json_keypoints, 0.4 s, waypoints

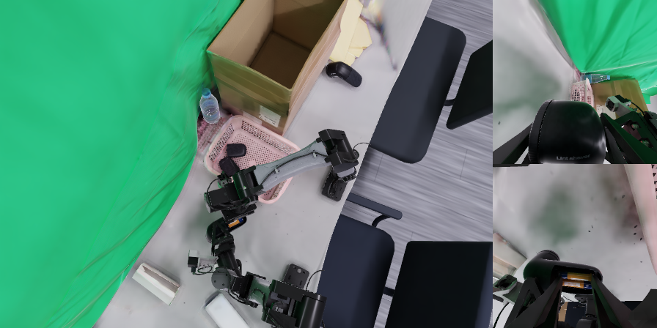R 268 83 118, 4 28 -96, -62 -75 -24, 44. L 301 149 92, 72 -65 -25, 4 -32 95, 76. Camera 171 189 1200, 12 -25 -96, -90 -44 0
{"right": {"points": [263.5, 49.6, 233.3, 287.8, 107.2, 126.0, 248.2, 59.1, 110.4]}, "left": {"points": [215.1, 227.0, 122.0, 303.1, 133.7, 137.8, 299.6, 164.2, 47.2]}}

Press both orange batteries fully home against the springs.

{"right": {"points": [277.7, 72.3, 228.9, 302.3, 133.7, 123.8, 263.4, 85.8, 106.3]}, "left": {"points": [210.2, 217.7, 126.6, 293.9, 127.4, 125.8, 294.0, 144.7, 73.7]}}
